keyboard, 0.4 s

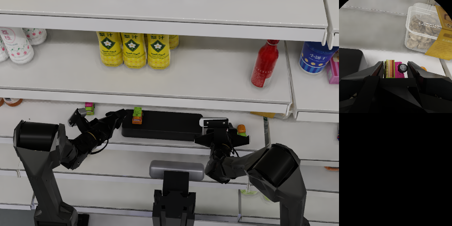R 164 1164 583, 15 53 84, 99 -15 -8, 35. L -155 1148 609, 53 40 75, -51 85 -9, 47. Camera 1248, 0 88 48, 100 0 0

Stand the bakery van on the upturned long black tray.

R> a28 r20 s4 i7 e1 j28 x6
